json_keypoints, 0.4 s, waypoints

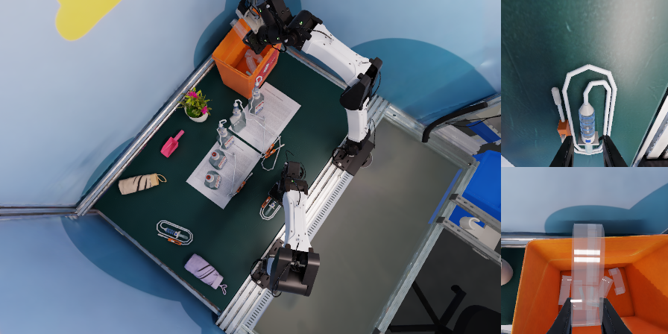R 576 -301 276, 75 -2 -66, -1 -100 2, 22. L 132 72 47, 0 13 -99, -100 2 0, 29. Camera 211 167 941, 11 -14 -98, -80 -60 0
{"right": {"points": [485.5, -298.6, 355.4, 575.9, -280.4, 275.7, 575.3, -322.5, 276.6]}, "left": {"points": [132.2, 56.4, 166.4, 108.1, 72.0, 47.4, 156.8, 71.0, 47.3]}}

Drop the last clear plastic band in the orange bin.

{"right": {"points": [487.9, -297.1, 371.0, 583.8, -277.0, 298.8, 583.9, -317.4, 299.1]}, "left": {"points": [132.4, 56.3, 166.2, 108.4, 71.9, 47.1, 156.8, 70.9, 47.1]}}
